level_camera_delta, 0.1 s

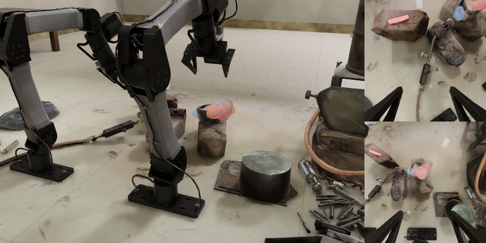R 84 250 973, 19 87 47, 93 0 -37, 92. L -217 333 1136, 35 91 22, 53 0 -85, 91. Camera 549, 0 39 92, 100 0 0

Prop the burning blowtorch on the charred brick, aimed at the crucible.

R500500500500500500501 L502484502502499495501
